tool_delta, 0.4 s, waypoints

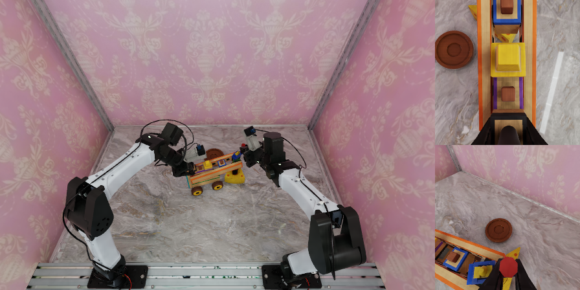R 100 663 535, -50 47 73, 82 -1 57, 14. L -114 714 465, 48 87 13, 28 -1 -96, 31. Camera 872, -1 77 64, 100 1 0

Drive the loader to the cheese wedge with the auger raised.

R483502511500495502486 L497500503502498497494
